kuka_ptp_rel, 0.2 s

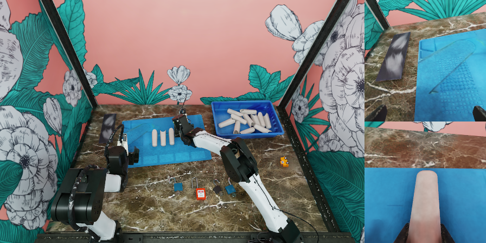R joints 38 152 120 -11 25 22, 559 50 22, 78 8 -62, 10 -100 -1, 29. L joints -1 92 22 44 -10 7, 384 329 80, 89 17 -43, 9 -98 -19, 96. Camera -119 64 891, 64 -1 -77, -1 -100 1

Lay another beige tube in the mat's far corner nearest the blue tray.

R: PTP_REL {A1 -0.02, A2 0.47, A3 -0.25, A4 0.00, A5 -0.08, A6 0.05}
R: GRIP(8.9)
